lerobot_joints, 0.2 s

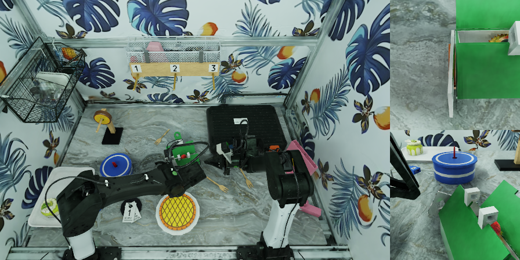R joints 5 110 49 16 -80 -46, 339 -111 107, 3 99 -11, 100 -3 0, 0. L joints -54 107 75 -47 -39 -70, 281 32 100, 62 18 -76, 27 -96 -1, 19. Camera -127 -58 898, 63 0 -78, -1 -100 0
{"right_j1.pos": 5.1, "right_j2.pos": 109.9, "right_j3.pos": 48.7, "right_j4.pos": 15.9, "right_j5.pos": -79.6, "right_j6.pos": -46.0, "right_grip.pos": 0, "left_j1.pos": -53.8, "left_j2.pos": 106.5, "left_j3.pos": 75.3, "left_j4.pos": -46.7, "left_j5.pos": -38.9, "left_j6.pos": -70.2, "left_grip.pos": 20}

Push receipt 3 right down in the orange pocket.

{"right_j1.pos": 5.1, "right_j2.pos": 109.9, "right_j3.pos": 48.7, "right_j4.pos": 16.0, "right_j5.pos": -79.6, "right_j6.pos": -46.0, "right_grip.pos": 0, "left_j1.pos": -53.8, "left_j2.pos": 106.6, "left_j3.pos": 75.4, "left_j4.pos": -46.5, "left_j5.pos": -38.7, "left_j6.pos": -70.0, "left_grip.pos": 20}
